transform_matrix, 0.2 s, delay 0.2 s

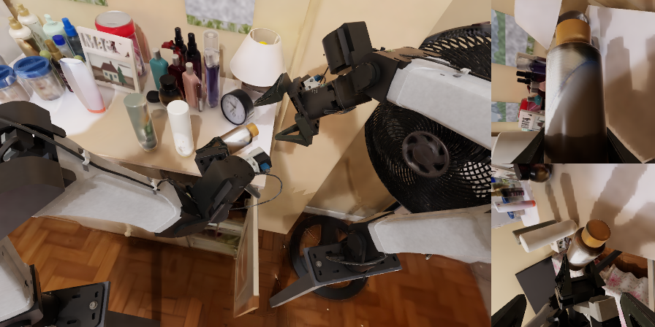R 267 -148 189, 27 71 -65, -36 -55 -75, 91. L 271 -42 98, 94 -19 -28, -32 -26 -91, 51. Camera -82 5 557, 55 -18 -82, -18 -98 9
right matrix: 0.891 -0.365 0.270 0.267 -0.440 -0.553 0.707 -0.148 -0.109 -0.749 -0.654 0.189; gripper: 0.091
left matrix: -0.099 -0.323 0.941 0.271 -0.947 -0.261 -0.189 -0.042 0.307 -0.910 -0.280 0.098; gripper: 0.051

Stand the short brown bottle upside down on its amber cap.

right matrix: 0.871 -0.213 0.443 0.277 -0.453 -0.698 0.555 -0.201 0.191 -0.684 -0.704 0.299; gripper: 0.092
left matrix: -0.204 -0.356 0.912 0.281 -0.949 0.300 -0.095 -0.058 -0.240 -0.885 -0.399 0.133; gripper: 0.010
